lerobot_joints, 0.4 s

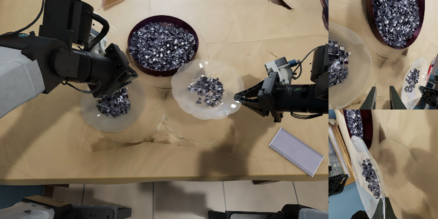R joints -13 89 44 -33 -53 18, 291 -159 83, 30 75 -59, -27 -53 -80, 4. L joints -11 82 53 -32 22 -46, 321 104 120, 38 -46 -80, 36 -73 59, 21. Camera 50 7 548, 40 3 -91, 3 -100 -2
{"right_j1.pos": -13.0, "right_j2.pos": 89.1, "right_j3.pos": 44.2, "right_j4.pos": -33.2, "right_j5.pos": -52.7, "right_j6.pos": 18.2, "right_grip.pos": 5, "left_j1.pos": -10.9, "left_j2.pos": 81.7, "left_j3.pos": 53.2, "left_j4.pos": -31.8, "left_j5.pos": 22.3, "left_j6.pos": -45.9, "left_grip.pos": 23}

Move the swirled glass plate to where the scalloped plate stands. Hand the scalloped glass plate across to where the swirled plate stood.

{"right_j1.pos": -24.5, "right_j2.pos": 99.1, "right_j3.pos": 51.9, "right_j4.pos": -47.7, "right_j5.pos": -55.9, "right_j6.pos": -5.0, "right_grip.pos": 0, "left_j1.pos": -17.8, "left_j2.pos": 92.7, "left_j3.pos": 64.0, "left_j4.pos": -35.1, "left_j5.pos": 6.9, "left_j6.pos": -53.1, "left_grip.pos": 21}
